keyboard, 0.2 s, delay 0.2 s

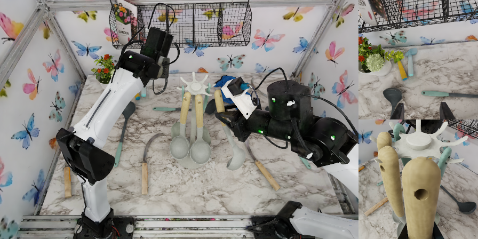R 106 469 341, -68 46 56, 63 -1 77, 21. L -102 509 582, -12 61 78, 99 17 2, 34. Camera 835, -2 83 56, 100 2 0

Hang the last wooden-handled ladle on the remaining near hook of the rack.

R> x21 L> f1
